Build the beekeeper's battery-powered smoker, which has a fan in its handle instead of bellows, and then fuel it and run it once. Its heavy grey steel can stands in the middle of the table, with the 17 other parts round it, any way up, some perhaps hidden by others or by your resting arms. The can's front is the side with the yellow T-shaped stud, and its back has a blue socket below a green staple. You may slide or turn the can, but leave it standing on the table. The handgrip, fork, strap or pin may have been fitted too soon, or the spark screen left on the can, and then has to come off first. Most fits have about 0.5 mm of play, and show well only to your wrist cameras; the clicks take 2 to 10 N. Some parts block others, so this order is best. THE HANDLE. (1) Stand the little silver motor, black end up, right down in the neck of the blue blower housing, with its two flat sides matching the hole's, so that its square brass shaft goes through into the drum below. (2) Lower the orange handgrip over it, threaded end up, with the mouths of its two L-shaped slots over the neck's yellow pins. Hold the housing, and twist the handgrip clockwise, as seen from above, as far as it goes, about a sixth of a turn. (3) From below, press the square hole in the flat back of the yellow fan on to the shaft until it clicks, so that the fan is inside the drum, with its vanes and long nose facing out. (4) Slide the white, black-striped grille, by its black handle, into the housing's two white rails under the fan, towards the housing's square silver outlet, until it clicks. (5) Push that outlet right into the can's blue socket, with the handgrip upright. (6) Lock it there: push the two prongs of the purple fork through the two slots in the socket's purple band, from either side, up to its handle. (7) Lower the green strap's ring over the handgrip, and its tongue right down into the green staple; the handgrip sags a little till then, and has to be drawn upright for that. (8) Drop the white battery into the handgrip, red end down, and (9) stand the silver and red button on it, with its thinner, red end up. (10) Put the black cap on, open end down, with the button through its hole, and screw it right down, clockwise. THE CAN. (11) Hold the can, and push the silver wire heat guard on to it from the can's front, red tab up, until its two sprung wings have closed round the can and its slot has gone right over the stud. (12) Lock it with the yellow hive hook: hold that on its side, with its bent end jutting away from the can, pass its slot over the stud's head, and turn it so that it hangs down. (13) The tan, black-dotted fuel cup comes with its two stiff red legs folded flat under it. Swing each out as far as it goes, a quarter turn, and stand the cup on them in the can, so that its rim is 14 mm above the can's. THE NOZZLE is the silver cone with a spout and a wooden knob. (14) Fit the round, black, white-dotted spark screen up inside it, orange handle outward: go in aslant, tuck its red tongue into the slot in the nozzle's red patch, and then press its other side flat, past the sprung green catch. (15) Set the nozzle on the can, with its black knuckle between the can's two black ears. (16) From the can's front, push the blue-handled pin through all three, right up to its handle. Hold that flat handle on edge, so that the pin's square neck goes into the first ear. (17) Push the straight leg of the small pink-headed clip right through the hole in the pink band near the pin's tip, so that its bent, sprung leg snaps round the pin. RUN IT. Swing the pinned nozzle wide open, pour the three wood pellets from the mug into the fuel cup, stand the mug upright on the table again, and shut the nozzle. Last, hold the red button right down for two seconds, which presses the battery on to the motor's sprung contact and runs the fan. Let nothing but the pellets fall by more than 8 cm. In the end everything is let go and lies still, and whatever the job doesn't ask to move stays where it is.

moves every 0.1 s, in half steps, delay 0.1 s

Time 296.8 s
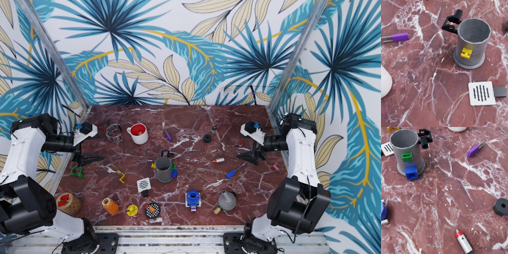C551 R548657352425560528532497595095 L418658350576561524531499405095

R487486490495500517500 L511478501501500486500
R487488490495500517500 L511478501500500487500
R487488490494500515500 L511478501499500486500
R487488490494500515500 L511478501499500486500
R487488490494500515500 L511478501499500486500
R487488490494500515500 L510478502500500487500
R488488492494500515500 L510478502500500487500
R487488490494500515500 L510482502500500487500
